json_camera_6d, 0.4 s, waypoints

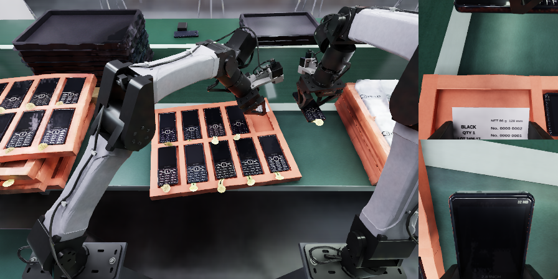R 307 -110 650, 0 55 83, 99 -14 9, 55. L 156 -109 663, 66 39 64, 15 77 -62, 64. Camera 548, -1 -61 -79
{"right": {"position": [0.307, -0.110, 0.650], "rotation": [-0.163, -0.823, 0.544, 0.987, -0.139, 0.086], "gripper": 0.055}, "left": {"position": [0.156, -0.109, 0.663], "rotation": [0.736, -0.502, -0.454, 0.146, 0.773, -0.617], "gripper": 0.064}}

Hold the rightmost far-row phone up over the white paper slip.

{"right": {"position": [0.306, -0.111, 0.650], "rotation": [-0.166, -0.824, 0.542, 0.986, -0.135, 0.097], "gripper": 0.045}, "left": {"position": [0.159, -0.108, 0.667], "rotation": [0.734, -0.502, -0.457, 0.149, 0.776, -0.613], "gripper": 0.060}}
